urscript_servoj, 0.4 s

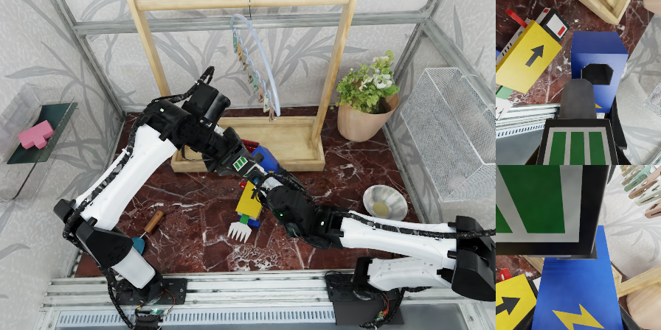R joints 67 67 43 -4 49 -17, 249 -54 235, 93 22 -30, 37 -71 60, 54. L joints -38 93 108 -77 24 -69, 245 25 303, 8 -58 -81, 40 -72 56, 44. Camera -145 2 867, 56 1 -83, -2 -100 -3
servoj([1.1616, 1.1690, 0.7460, -0.0614, 0.8578, -0.3007]) # right
rq_move(106) # right
servoj([-0.6550, 1.6265, 1.8886, -1.3415, 0.4236, -1.2102]) # left
rq_move(134) # left

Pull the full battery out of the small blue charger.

servoj([1.1552, 1.1507, 0.7074, -0.0517, 0.8251, -0.3158]) # right
rq_move(220) # right
servoj([-0.6424, 1.6275, 1.8884, -1.3080, 0.4525, -1.1957]) # left
rq_move(255) # left
